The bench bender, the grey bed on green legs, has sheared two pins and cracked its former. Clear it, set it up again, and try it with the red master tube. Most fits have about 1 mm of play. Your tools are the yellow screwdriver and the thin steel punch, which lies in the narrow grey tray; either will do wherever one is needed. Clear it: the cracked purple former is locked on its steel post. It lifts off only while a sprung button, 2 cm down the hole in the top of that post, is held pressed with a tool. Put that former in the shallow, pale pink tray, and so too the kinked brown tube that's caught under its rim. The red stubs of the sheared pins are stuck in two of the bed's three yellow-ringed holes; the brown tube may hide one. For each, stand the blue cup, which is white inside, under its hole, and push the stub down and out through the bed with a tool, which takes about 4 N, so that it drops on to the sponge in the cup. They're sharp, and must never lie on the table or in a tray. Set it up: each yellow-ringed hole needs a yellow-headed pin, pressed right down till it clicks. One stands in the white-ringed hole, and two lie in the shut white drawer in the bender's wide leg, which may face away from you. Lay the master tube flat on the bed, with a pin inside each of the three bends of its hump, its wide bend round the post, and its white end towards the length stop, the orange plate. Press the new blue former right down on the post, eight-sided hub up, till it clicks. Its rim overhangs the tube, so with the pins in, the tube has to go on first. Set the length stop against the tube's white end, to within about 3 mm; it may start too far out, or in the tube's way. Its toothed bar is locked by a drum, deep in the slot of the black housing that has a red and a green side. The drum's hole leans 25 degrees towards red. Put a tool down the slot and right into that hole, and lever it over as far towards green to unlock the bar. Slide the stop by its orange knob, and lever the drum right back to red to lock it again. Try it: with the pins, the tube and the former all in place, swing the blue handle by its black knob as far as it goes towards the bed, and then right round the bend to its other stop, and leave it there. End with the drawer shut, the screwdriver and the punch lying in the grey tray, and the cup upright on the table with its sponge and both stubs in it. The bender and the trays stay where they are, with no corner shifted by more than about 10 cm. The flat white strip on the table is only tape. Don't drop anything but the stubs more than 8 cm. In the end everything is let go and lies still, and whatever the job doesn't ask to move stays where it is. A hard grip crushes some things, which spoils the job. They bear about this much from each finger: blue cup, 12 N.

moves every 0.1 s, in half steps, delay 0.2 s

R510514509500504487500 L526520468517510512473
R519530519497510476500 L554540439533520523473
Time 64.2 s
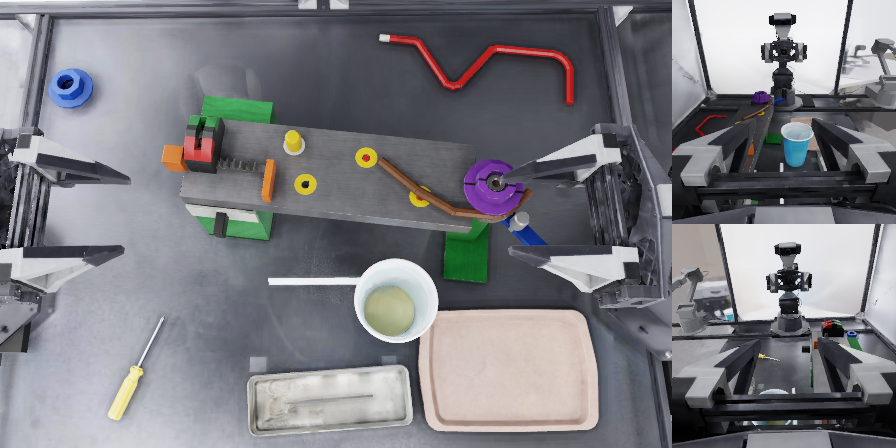C573 R535617286400492498498503600058 L453620291600495501501499400058

R525538527497512468500 L563548417541530531484
R527536529498516466500 L559546416544532533500
R529534530497516463500 L543544428545530531500
R530534532499518464500 L530540436544528528500
R531536535502518461500 L516534446539526524500
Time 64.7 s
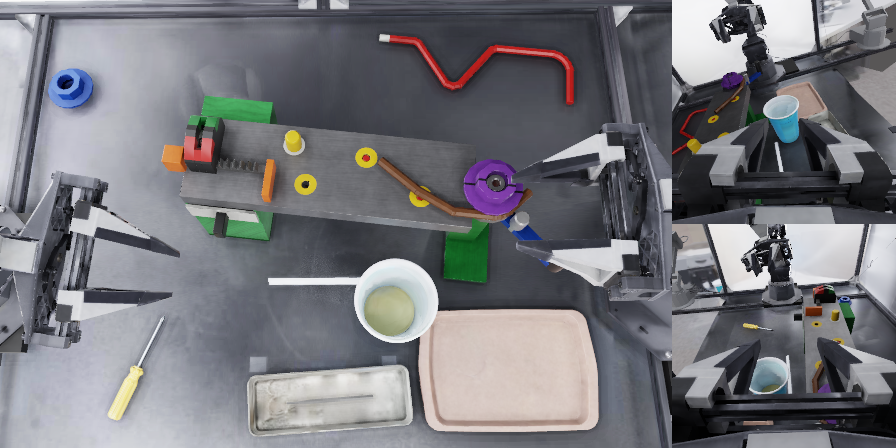C573 R539626290401514503504507600058 L463632277597519486482525405031

R533536535504518461500 L508528454535524523500
R532534533500516460500 L498530460535524523500
R533536535498516460500 L493530462537524524500
R529532534499516464500 L483536461542528528500
R525528529497516468500 L472540462547530529500
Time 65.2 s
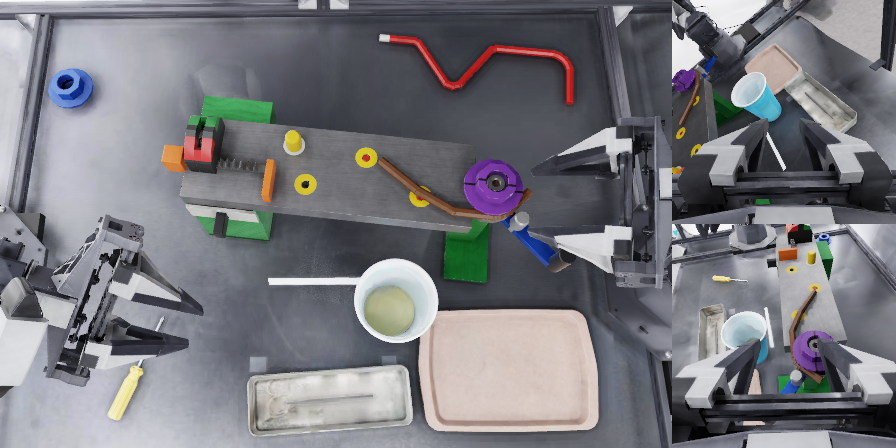C573 R546637297411544514518505598058 L465643267586545477456545422031

R512510514500508481500 L461546465551532532500
R503498509500502492500 L454546467551534532500
R496490505 L448544471551534532500
R496488505 L445546475551532532500
R495488503 L442546478551532532500
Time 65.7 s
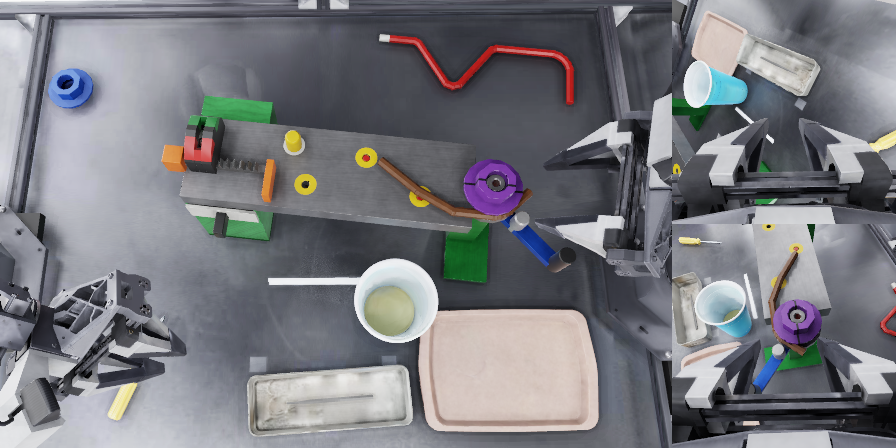C573 R550643300422559519525503597058 L457656259565574482427553456031

R495486503 L440546477550532534500
R497492501 L440544477550532534500
R497494501 L440546477550532534500
L444546477551532532500
L447548475551532532500
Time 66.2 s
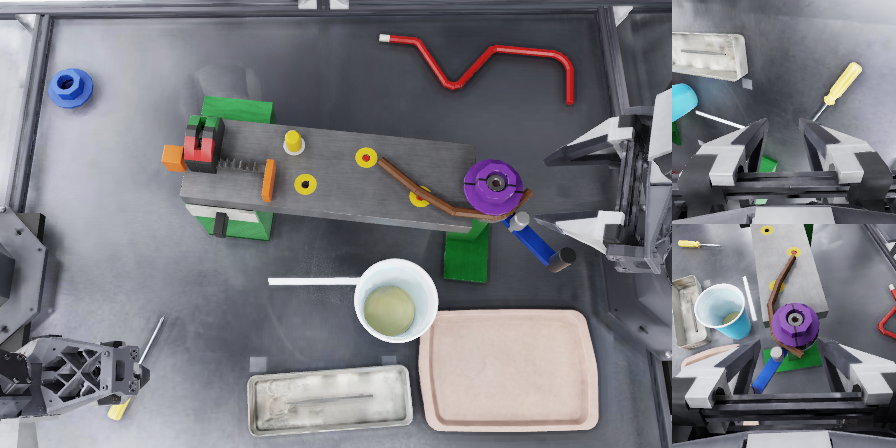C573 R549642301421559519526503597058 L443670255538593503407538497031

L458542472547530531500
L466538473542528528500
L475532473535522523500
L479528475531520522500
L487512481517512512500
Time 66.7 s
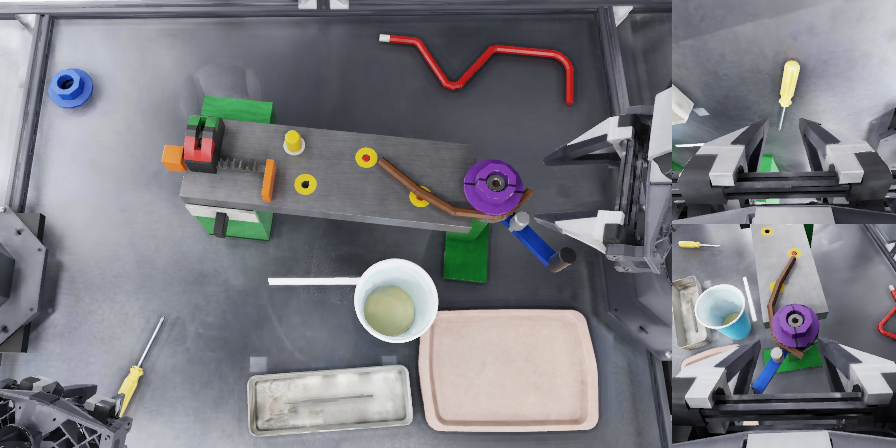C573 R549642301421559519526502597058 L432682250518593532404508528031

L495500488507504504500
L500490492
L502490494
L500490494
L500490494
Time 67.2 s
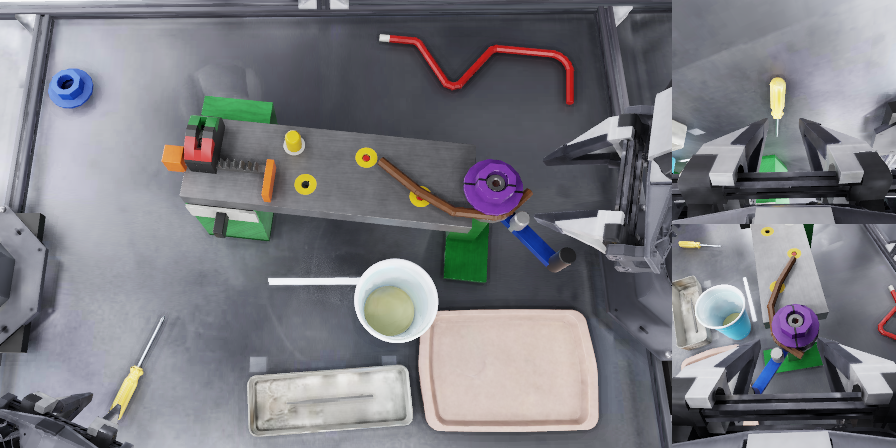C573 R549642301421559519526502597058 L430686248513590542406497535031

L499492496
L501492496
L501494496
L501494496
L501496498
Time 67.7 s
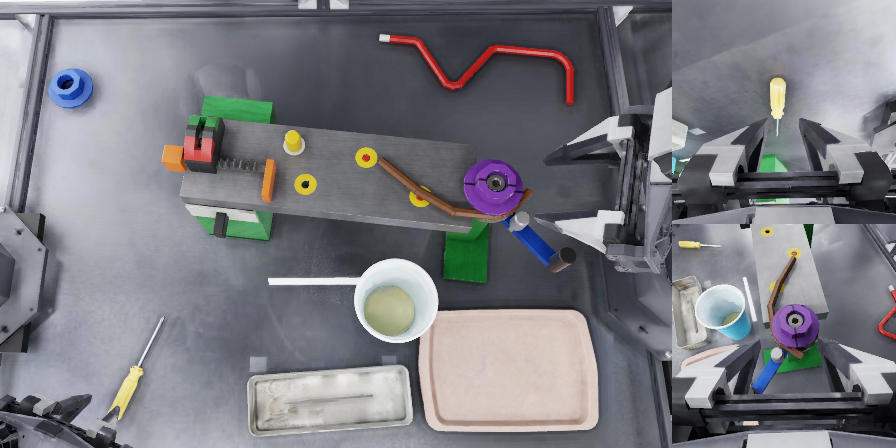C573 R549642301421559519526502597058 L430686248513590541406497535031

hold
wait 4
L507520511500504500500
L516536517500506500500
L514544523501508503500
L510546530505504504500
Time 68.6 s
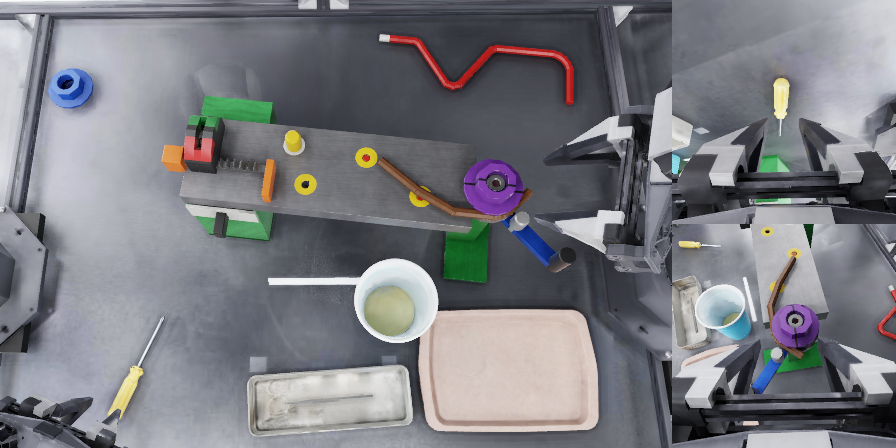C573 R549642301421559519526502597058 L431686247515591539407499536031

L504544528505502504500
L501538525505502504500
L499532523505502504500
L497528522505500504500
L495528522505500504500
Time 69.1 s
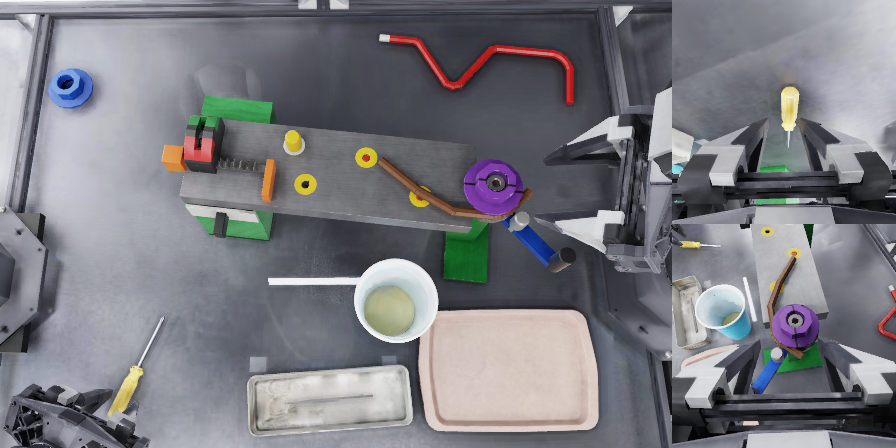C573 R549642301421559519526502597058 L433692249516591538408500539031

L495528522505498504500
L495528524505498504500
L497526522505498504500
L494522521505498504500
L493516517505498504500
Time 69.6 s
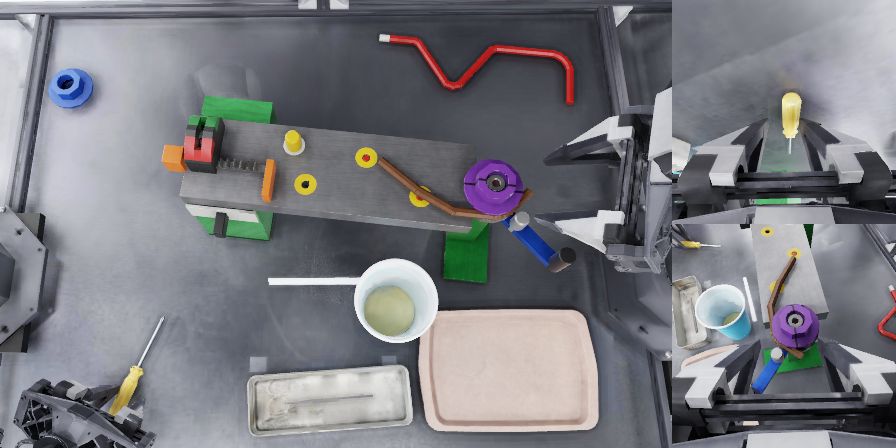C573 R549642301421559519526502597058 L434695251516591537408500540031

L493514517505498504500
L493514517505498504500
L493512517505498504500
L491514516505498504500
L494510513
L496506505
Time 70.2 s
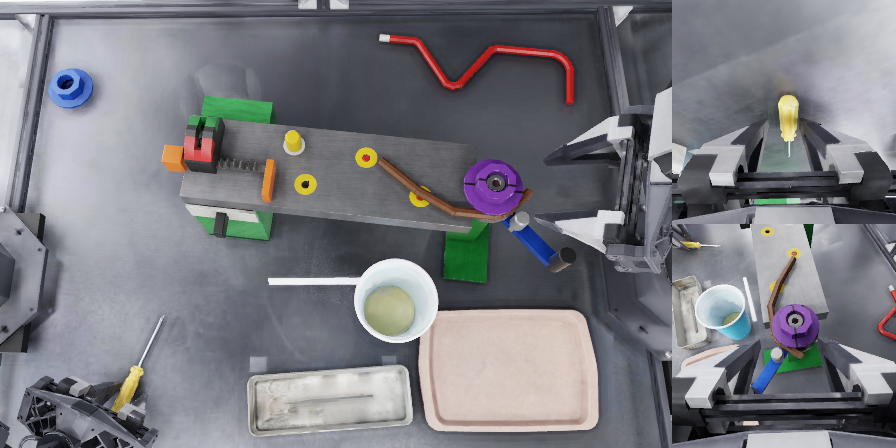C573 R549642301421559519526502597058 L434697252515591538408499539031

L499502504
L496504505
R498510508500492500500 L497502503502500501469
R495508515501488503500 L499502504502500501469
R496516528497488501500 L497502501500500500483
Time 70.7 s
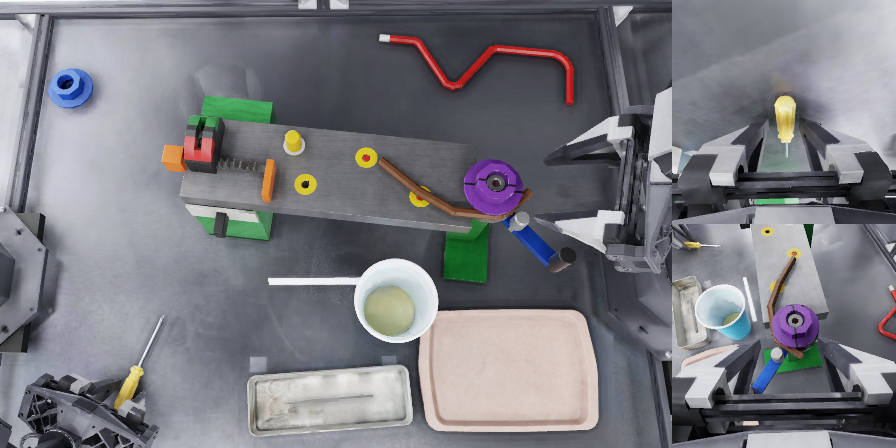C573 R549642301421559518523501597058 L434697253515591539408499539025

R494514519494490505500 L498502499500500500484
R496514507491496503500 L497502501499500502484
R497508495491498501500
R499510489494498500500
R502510492 L497502501
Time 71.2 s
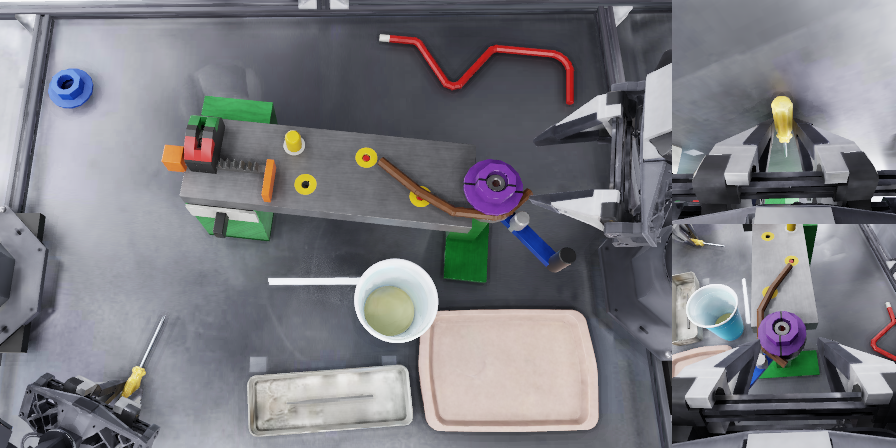C573 R548642306419556514516499599058 L434697253516591539408499539017

R502508492 L497468501
R502508494 L499432502
R501506496 L529400507492492493490
R501506496 L565386505481486486490
L593388510475478480490
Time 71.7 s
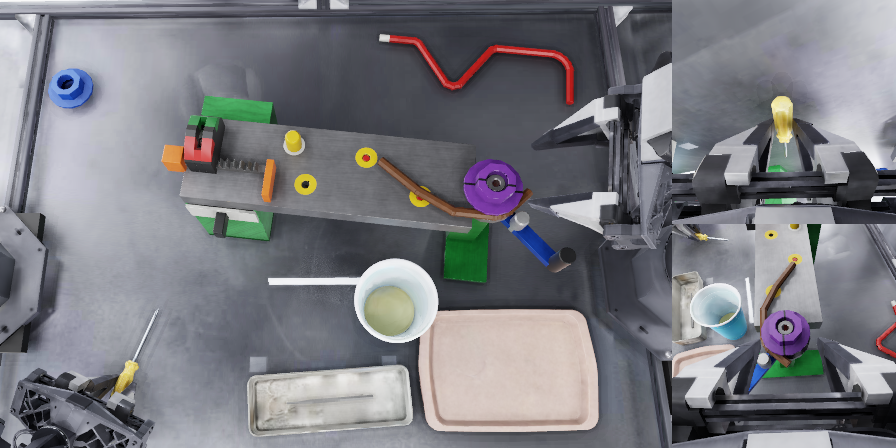C573 R548643305419557513516501599058 L433692254513590541408496539017

L604390515474476477490
L608392516472476477490
L609394519470476476490
L611392521468474474490
L611390521469472472490
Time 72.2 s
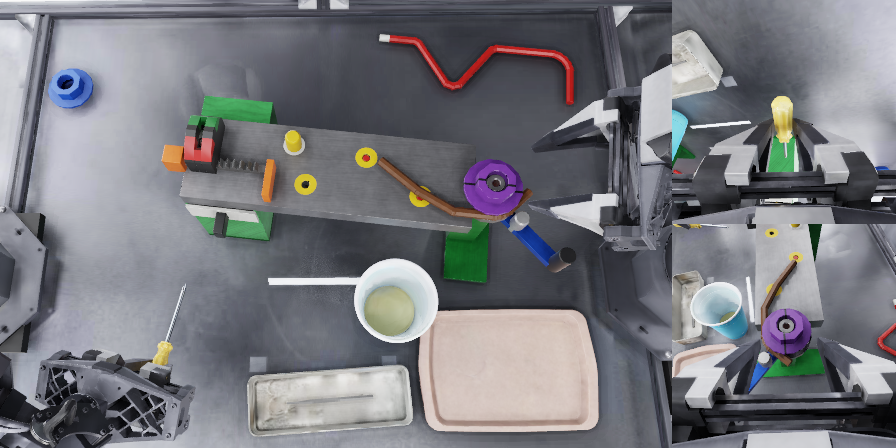C573 R548643305419557512516501599058 L451673259517594529403511522017

L612388522467472471490
L612388524467472471490
L615394527466470469490
L615398529467470471490
L616400531466468469490
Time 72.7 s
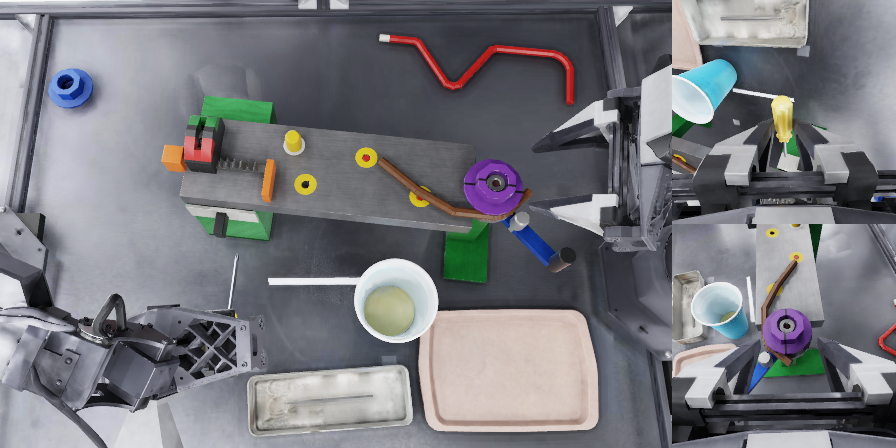C573 R548643305419557512515501599058 L474653266528595514405529494017

L616400531464466468490
L617402536461464465490
L618402538459462462490
L618402545456458459490
L617404547454456459490
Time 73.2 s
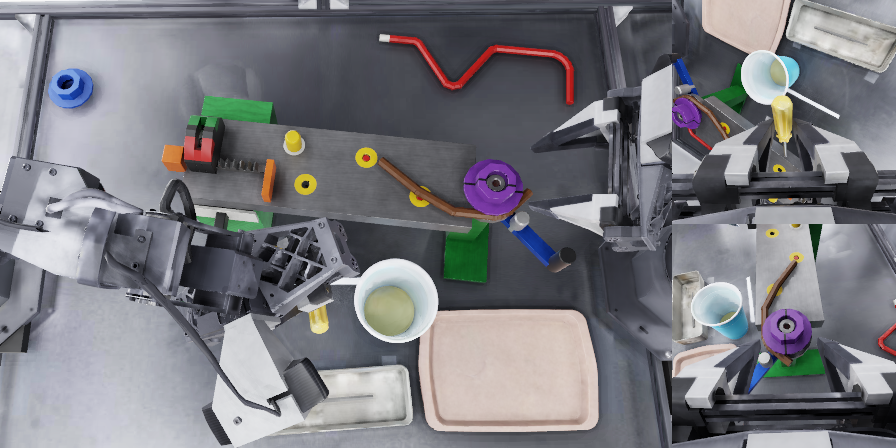C573 R548643305419557512515501599058 L498637274544590500417541461017

L616410552453452456490
L613414556453452454490
L604422557451452454490
L597430559452452452490
L584442559454452452490
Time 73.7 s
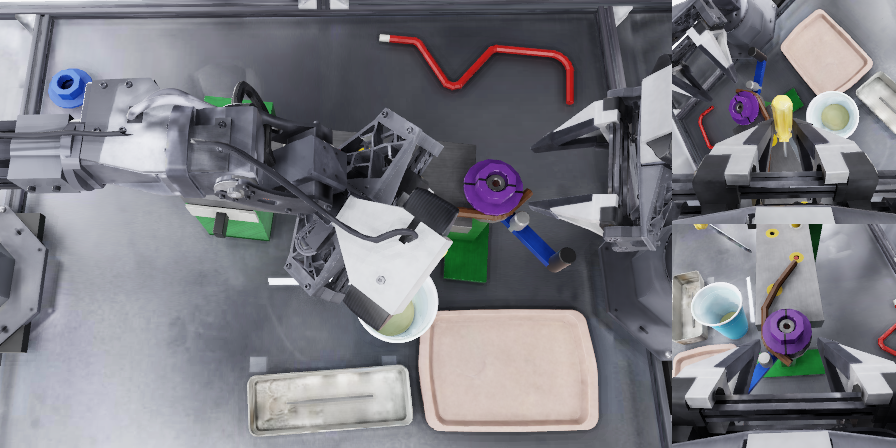C573 R548643305419557512515501599058 L522626287567574494451538422017

L574448558456454453490
L559458552460458459490
L548468548466462462490
L536480545471466466490
L531484543474470469490
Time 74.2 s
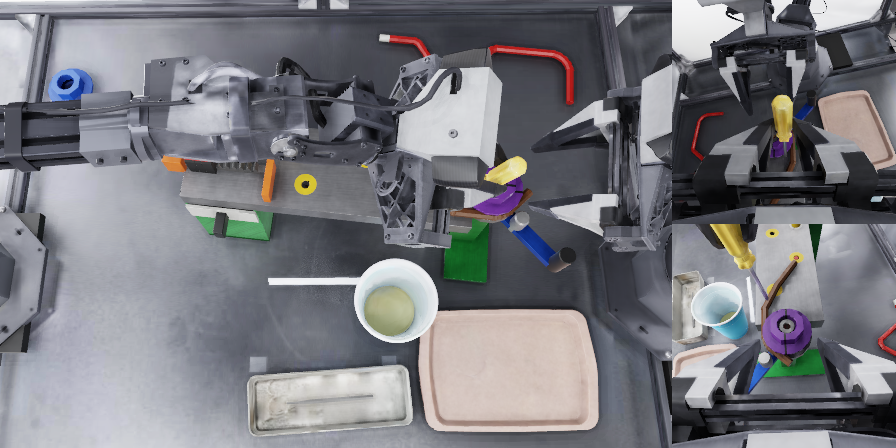C573 R548643305419557512515501599058 L538623302585552502493515401017

L520478525486482477490
L509472518498492485490
L500466513503498490490
L499464510505500491490
L500466508504500493490
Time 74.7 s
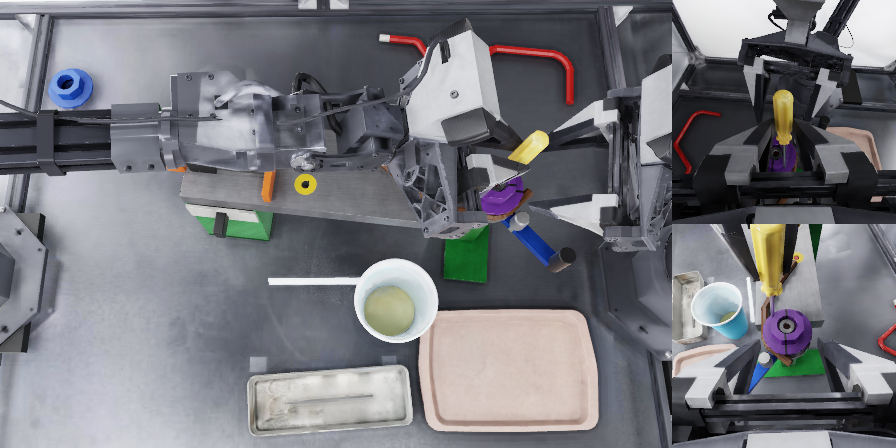C573 R548643305419557512515501599058 L543625307590542509511499401017

L499468510504500493490
L499468510502500492490
L500470508502500492490
L498474512
L498476508
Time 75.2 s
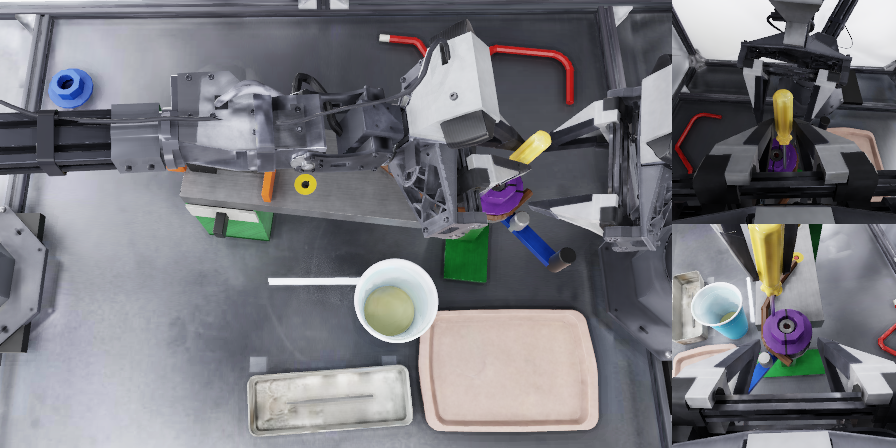C573 R548643305419557512515501599058 L543625307591541509510500400017

L498478506
L497484503
L499490496
L501500482
L501504475
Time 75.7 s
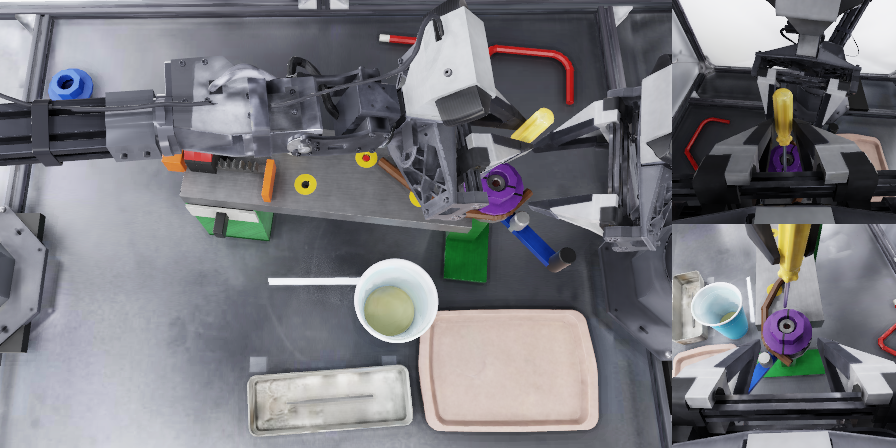C573 R548643305419557512515501599058 L543622311592539511512501401017

L500504479
L501504484
L499504489
hold
L500504500
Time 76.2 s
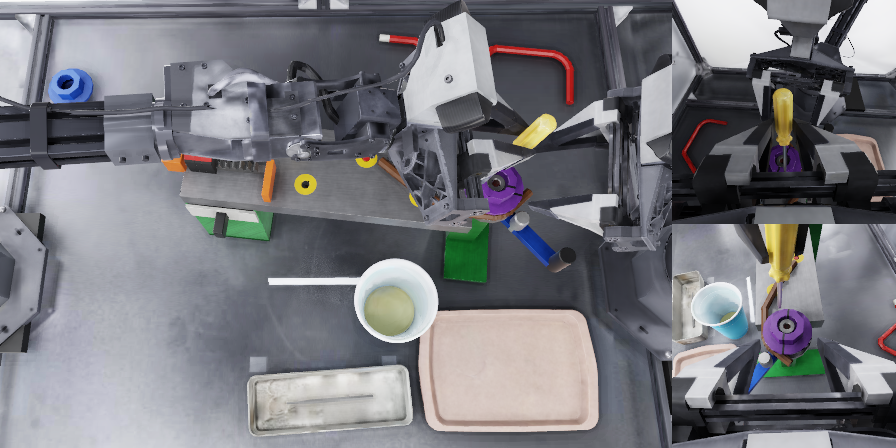C573 R548643305419557512515501599058 L543621308592539510510501401017

hold
L499504502
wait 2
L499504502
L508504502
L515500505
L520502502502500501490
L524510503
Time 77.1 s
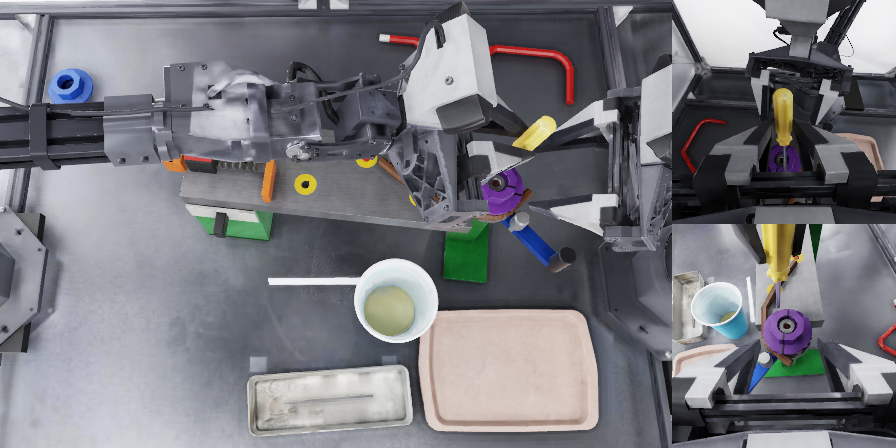C573 R548643305419557512515501599058 L543621308592539510510501401017

L526522504503500503490
L527522506
L524522503
L518520503
L514522502
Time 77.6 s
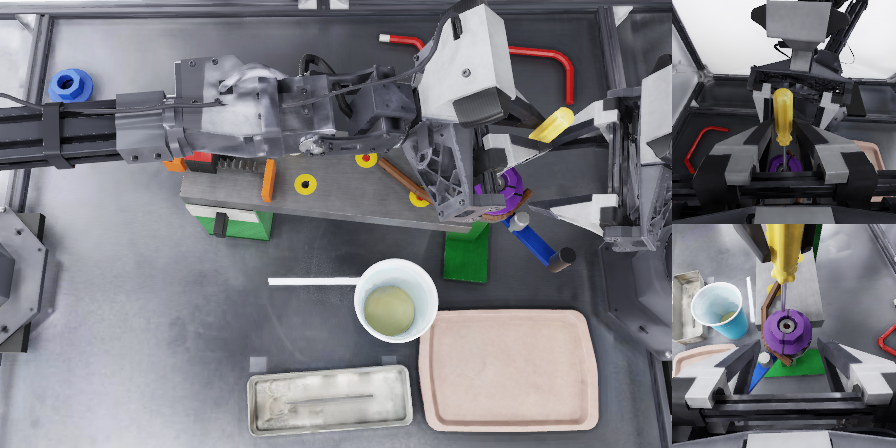C573 R548643305419557512515501599058 L546618309592537510510502401017

L511522504
L510522501
L510518503
L510520501
L508518500
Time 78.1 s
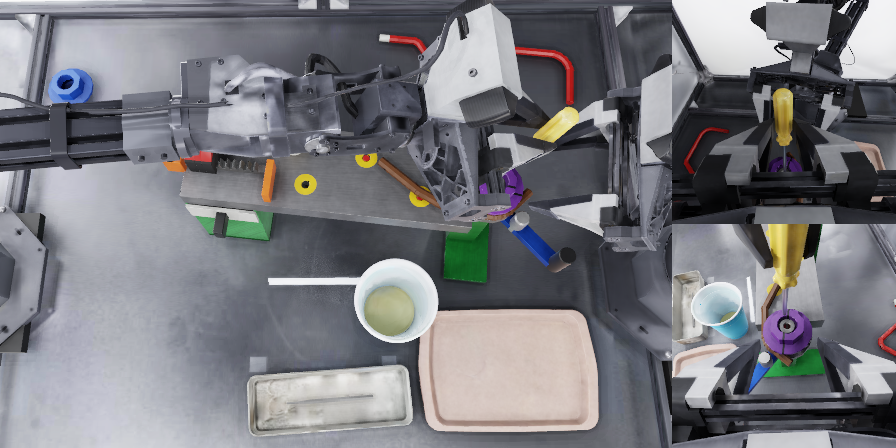C573 R548643305419557512515501599058 L547619309592537510510502401017

L504508501
L501504503
hold
hold
L500510500
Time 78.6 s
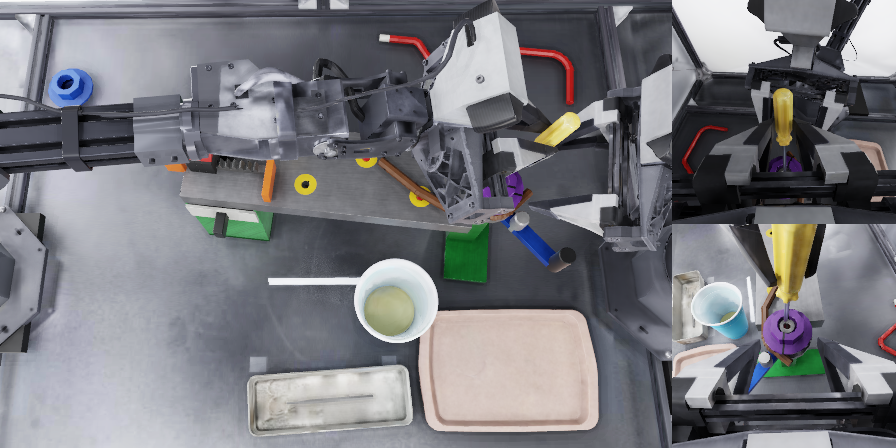C573 R548643305419557512515501599058 L548621309592538510510502401017

L499512502
L499514504
L497522501
L496528505
L497524503
L495524503
L495526503
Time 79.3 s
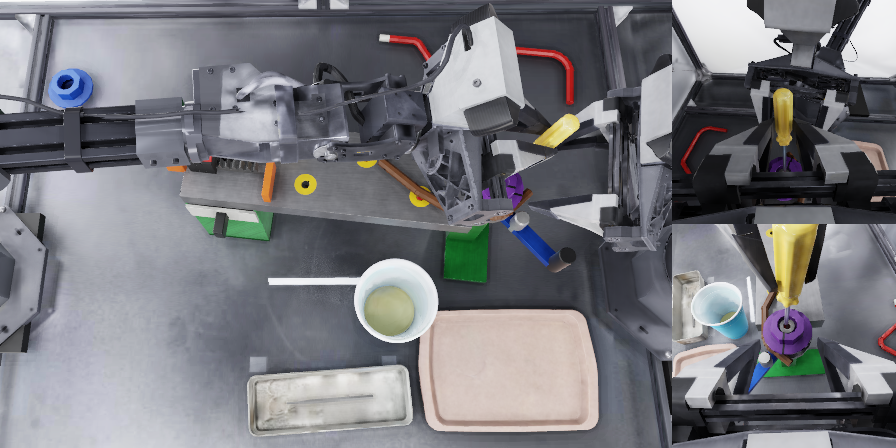C573 R548643305419557512515501599058 L548622309592537510510502401017

L495528503
L495526503
L493526502
L494526500
L494520500
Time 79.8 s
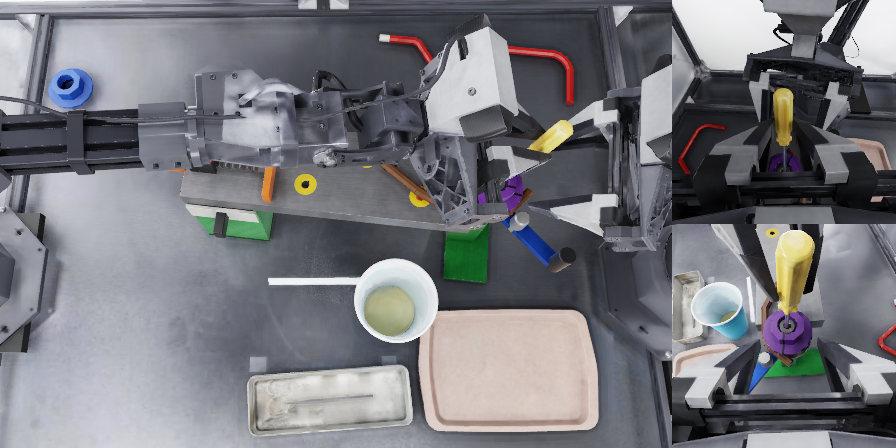C573 R548643305419557512515501599058 L548625309592538510510502401017

L494514500
L496510501
L496506501
L496506501
L495506503
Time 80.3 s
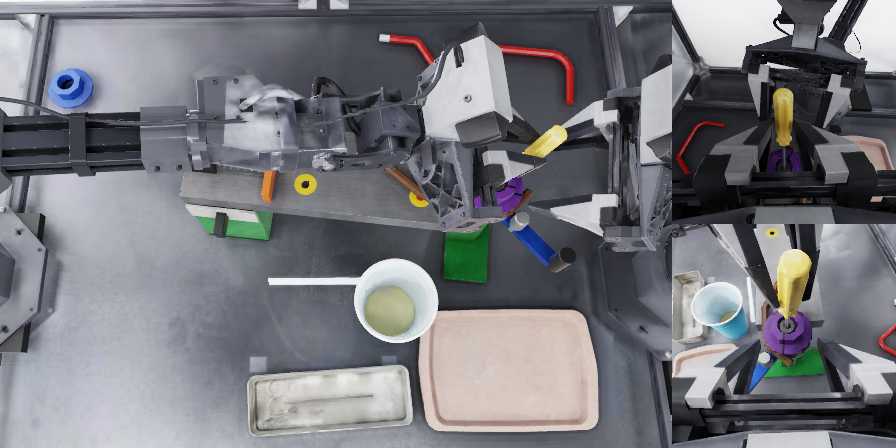C573 R548643305419557512515501599058 L548628309592538510510502401017

L496502501
L497502501
L497496501
hold
hold
